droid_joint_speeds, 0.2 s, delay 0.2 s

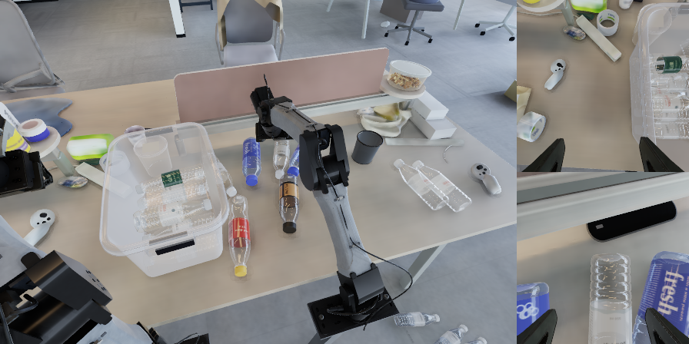R joints 8 142 129 -50 23 20, 587 -214 95, 47 -33 -82, -34 -92 18, 83. L joints 35 92 116 -85 17 28, 305 387 339, 54 3 -84, 6 -100 1, 70. Camera -115 45 719, 65 -18 -74, -26 -97 0

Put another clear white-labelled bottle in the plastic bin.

[-0.03, 0.01, -0.40, 0.41, -0.02, -0.04, 0.17, 0.00, 0.00, 0.00, 0.00, 0.00, 0.00, 0.24]
